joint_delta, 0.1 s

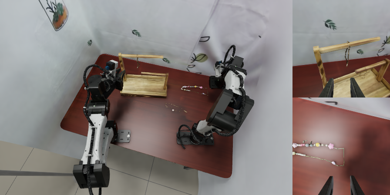R joints -26 81 58 -47 -10 -25, 287 -339 104, 36 1 -93, 0 -100 -1, 26. L joints 5 30 25 -5 28 4, 266 171 246, 90 -40 -15, -40 -91 1, 25. Camera -198 25 862, 46 2 -89, 3 -100 -1

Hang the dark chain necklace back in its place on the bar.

R500500500500500500501 L504498517463530519501
